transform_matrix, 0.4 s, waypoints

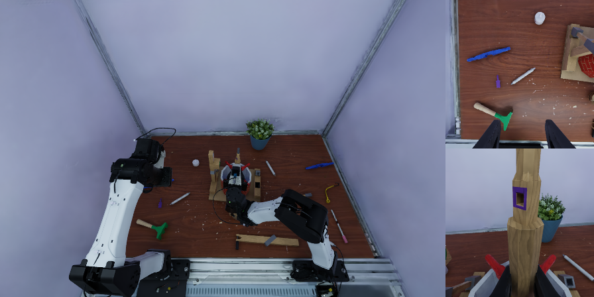R 367 8 173, 99 -13 -1, -13 -99 -1, 24. L 262 297 269, 41 1 -91, 2 -100 0, 50. Camera -104 50 895, 64 3 -77, 1 -100 -3
right matrix: 0.005 -0.132 0.991 0.367 -0.015 -0.991 -0.132 0.008 1.000 -0.014 -0.007 0.173; gripper: 0.024
left matrix: 0.913 0.016 0.407 0.262 0.015 -1.000 0.005 0.297 0.407 0.001 -0.913 0.269; gripper: 0.050

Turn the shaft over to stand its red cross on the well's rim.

right matrix: 0.012 -0.134 0.991 0.367 -0.002 -0.991 -0.134 0.008 1.000 0.000 -0.012 0.169; gripper: 0.000
left matrix: 0.915 0.011 0.402 0.262 0.012 -1.000 0.000 0.296 0.402 0.005 -0.915 0.268
